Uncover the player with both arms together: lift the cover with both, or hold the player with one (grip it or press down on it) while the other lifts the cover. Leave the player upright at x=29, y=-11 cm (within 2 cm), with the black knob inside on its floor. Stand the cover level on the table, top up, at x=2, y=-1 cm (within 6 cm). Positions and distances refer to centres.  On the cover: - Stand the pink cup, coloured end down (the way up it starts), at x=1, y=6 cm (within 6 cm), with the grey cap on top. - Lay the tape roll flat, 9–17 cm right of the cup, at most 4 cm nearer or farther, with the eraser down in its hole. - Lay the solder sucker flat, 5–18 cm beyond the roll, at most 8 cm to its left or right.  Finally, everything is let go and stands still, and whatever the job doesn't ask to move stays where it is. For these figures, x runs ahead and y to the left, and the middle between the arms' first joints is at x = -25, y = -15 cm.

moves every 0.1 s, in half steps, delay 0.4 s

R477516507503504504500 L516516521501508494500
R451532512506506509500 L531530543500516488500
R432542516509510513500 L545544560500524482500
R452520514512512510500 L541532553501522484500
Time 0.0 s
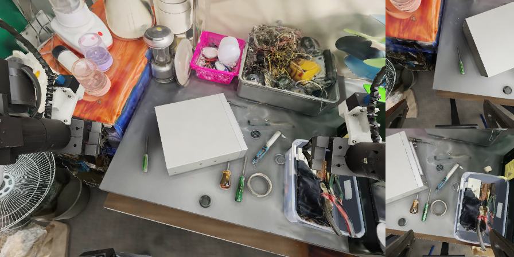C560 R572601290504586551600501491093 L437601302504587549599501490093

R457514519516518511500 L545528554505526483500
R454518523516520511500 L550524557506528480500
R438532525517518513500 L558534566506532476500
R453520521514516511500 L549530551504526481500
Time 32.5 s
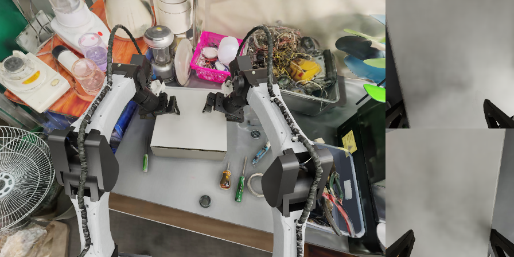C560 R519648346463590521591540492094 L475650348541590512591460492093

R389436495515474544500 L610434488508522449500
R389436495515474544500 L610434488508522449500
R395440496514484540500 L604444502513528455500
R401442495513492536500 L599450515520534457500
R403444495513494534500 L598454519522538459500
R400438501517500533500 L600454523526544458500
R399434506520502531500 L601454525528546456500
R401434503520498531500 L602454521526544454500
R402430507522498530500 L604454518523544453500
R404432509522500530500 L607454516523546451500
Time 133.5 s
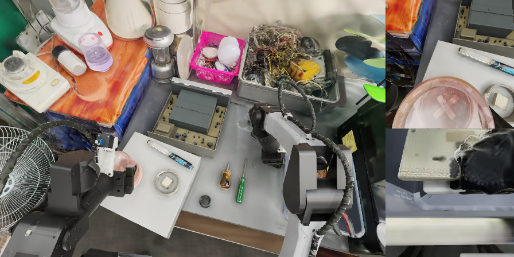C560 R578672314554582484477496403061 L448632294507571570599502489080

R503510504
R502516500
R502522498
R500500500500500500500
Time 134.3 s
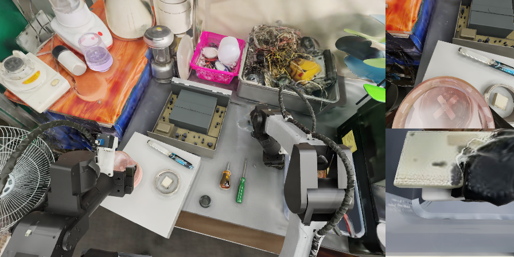C560 R581674314557581485478497403061 L448632294507571570599502489080

R498500498500500502460 L502500500500500500514
R498500498500500502460 L500500500500500500513
R498500500500500502462
R498500500500500502462
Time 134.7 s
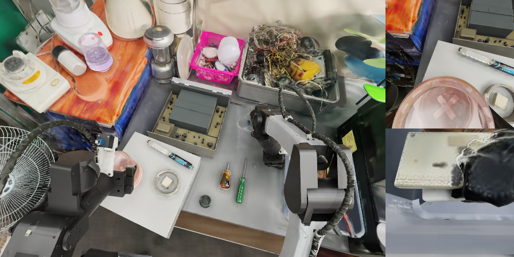C560 R581674314557581485478497403052 L448632294507571570599502489080

R498500500500500502462
R498498502 L498482480
R499494504 L496462460
R478478511 L493444444
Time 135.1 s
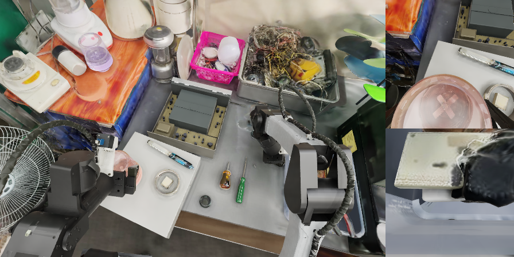C560 R581674314557581485478497403039 L448631294507571570599502488092

R456462515502498502490 L493432436
R440446514502488502490 L476442450494492499500
R428442506502476502490 L458456461487486498500
R433440499500468502490 L438468488485478499500
R444430497502464502490 L436478507485478499500
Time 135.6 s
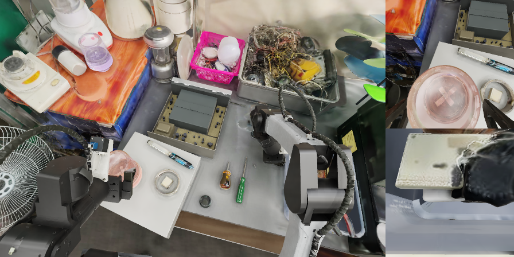C560 R581673314557581485478497403039 L448625290507568573599502488092

R458430496502464502490 L444484517487484496500
R460436496502462500490 L445480523489484496500
R459440500502460500490 L442472526493482497500
R458444504504460499490 L446468527495482497500
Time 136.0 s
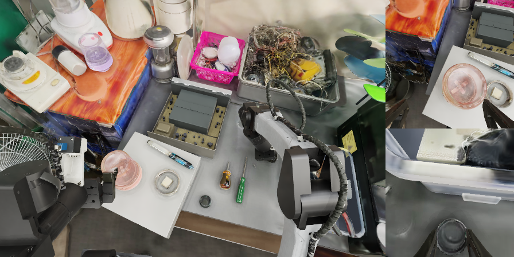C560 R571668316558581491488497401039 L439615286498568573600502501092

R456440507504460501490 L440468528497480496500
R454440507506458501490 L437468531497480496500
R456442507506460501490 L439468530497478496500
R450442504506460499490 L437468533497478496500
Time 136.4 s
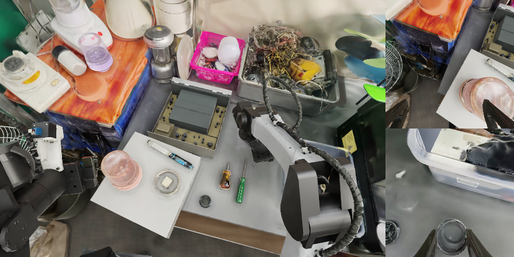C560 R565661314558581500506496400039 L427613290488572569599502515092

R445444503506458499490 L435466531498476498500
R445448503506460499490 L432466528498472498500
R436444498508456500490 L454480517497480496500
R428440498508452500490 L479490506497488496500
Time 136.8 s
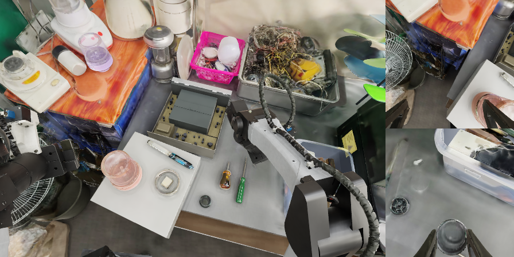C560 R559654314557582511524496403039 L416609296480574564596502528092

R440448498508462500490 L495496497499492496500
R434448499509460502490 L500496498499494496500
R430452496509458502490 L500496498499496496500
R436456494509464502490 L502496498
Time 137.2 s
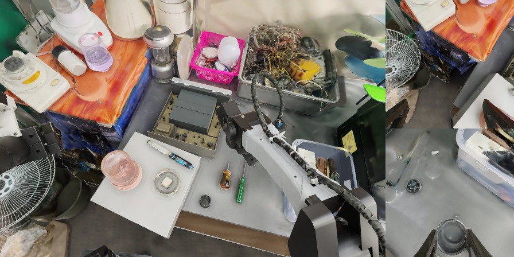C560 R551649312554582522543495410039 L406605301474574562593502537092

R427452492509460502490 L502496498
R423450493509458504490 L502496498
R434454495509464504490
R427450494509460504490 L502496498
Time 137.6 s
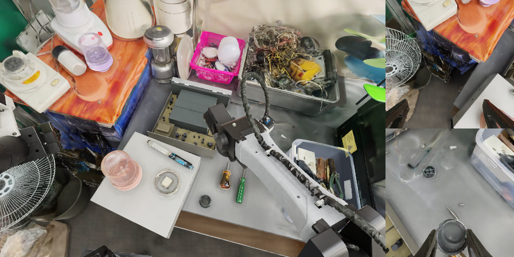C560 R542644311549581532560495420039 L406605301473574562593502538092

R421446493509458506490
R428450496509464506490
R420444496510460508490
R414436497510458510490
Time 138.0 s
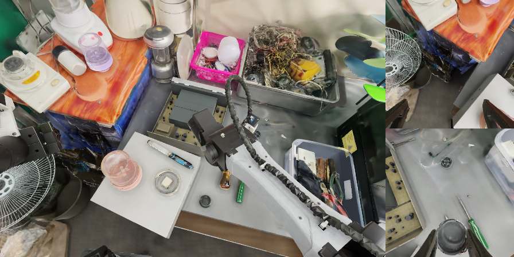C560 R532640309543581541574495433039 L406605300473574562592502538092

R422440497511462512490
R415436492509458515490
R411436491509456513490
R419440492509462513490
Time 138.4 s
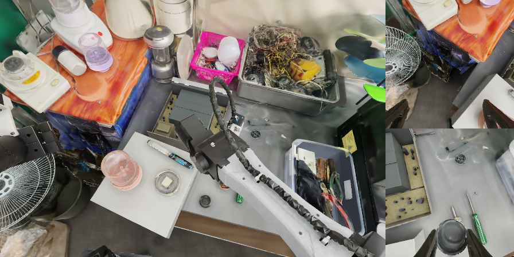C560 R523637307536580548585492448039 L406604300473575561592501539092

R412438489507458513490
R412440487507456513490
R420442489507460513490
R413444485504458511490
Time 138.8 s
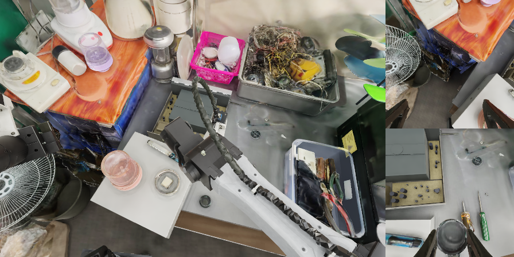C560 R513632305527580554593493465039 L406604300473575561592501539092

R406444486504456511490
R412448487505460513490
R407458484502458510490
R403466483500456508490
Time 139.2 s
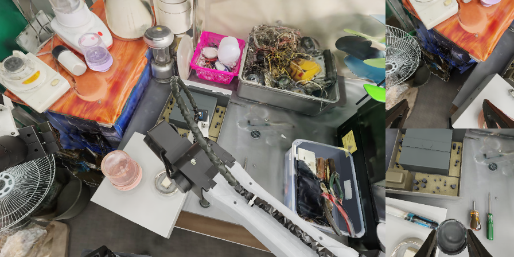C560 R504627303516580558598493482039 L406604300473575561592501539092

R403466484500458508490
R398466479498456509490
R395468476498456509490
R397468475498458509490
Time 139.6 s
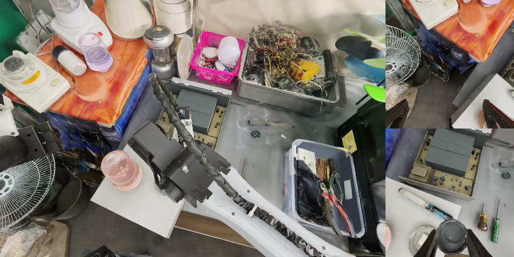C560 R493621301505579561600494500039 L406604300473575561592501539092

R395470472496456509490
R395470472496456509490
R397470472496456509490
R400474469496458509490
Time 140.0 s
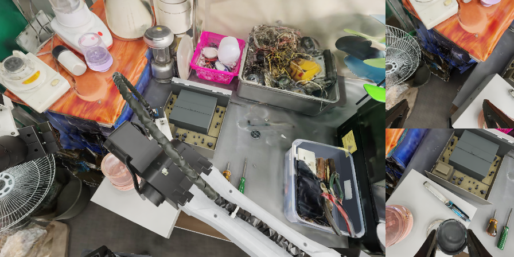C560 R481618299494580560598494519039 L406604300473575561592501539092

R408476469495460507490
R417476472495464507490
R427476474496468509490
R440480475496474509490
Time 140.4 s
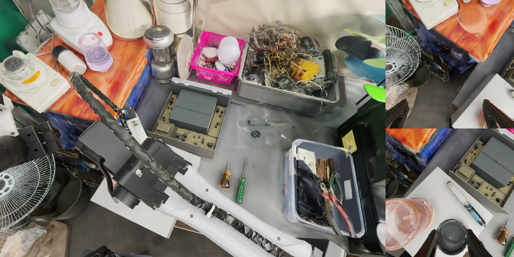C560 R468616297483581556593494536039 L406604300473575561592501539092

R448484476496478509490
R451488479498482509490
R453492481498486511490
R454492483498488511490
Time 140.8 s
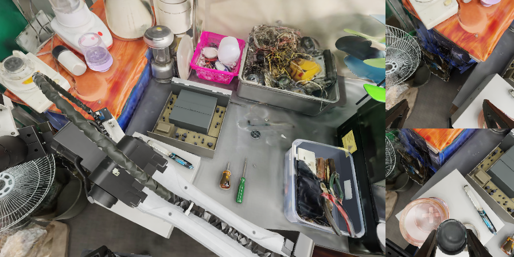C560 R458615295476582552587495548039 L406604300473575561592501539092

R454490485498488513490
R453488487498488513490
R456488486498488513490
R461482487500490512490
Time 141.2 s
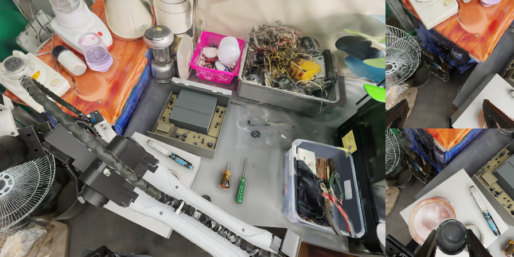C560 R455616294475583549585494553039 L406604300473575561592501539092

R466482484500490512490
R469480486500490512490
R471480485500492512490
R471480487500492512490
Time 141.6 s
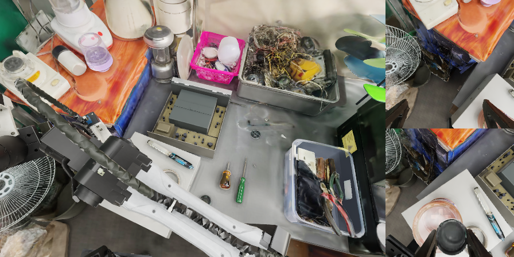C560 R453618294475584548584494554039 L406604300473575561592501539092

R471480487500492512490
R471480487501492514490
R471478487501492514490
R471478487501492514490
R471480487501492514490
R471480487501492514490
R471480487501492514490
R471480487501492514490
R471480487501492514490
R473480489500492512490
R482482491500494508490
R491484498501498506490
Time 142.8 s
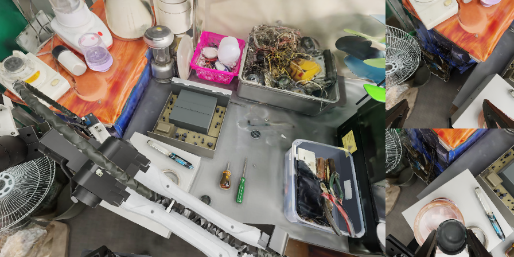C560 R452618294474584548584494554039 L406604300473575561592501539092

R494484499
R496488501
R496488501
R496488501
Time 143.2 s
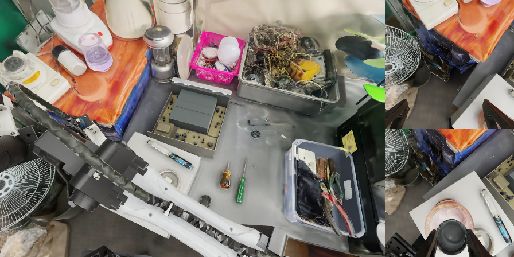C560 R449617292470583547582498557039 L406604300473575561592501539092

R496488501
R496488501
R496488501
R496488501
R496494501500500502490
R496502501
R496506501498500500490
R496512501
R496518501495500497490
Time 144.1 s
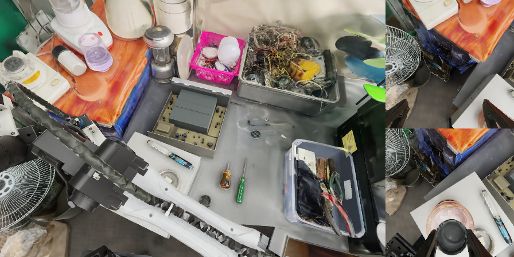C560 R449616292469583547582498557039 L406604300473575561592501539092

R498520500495500497490
R498522500495500495490
R498528502493500493490
R498528502493500493490
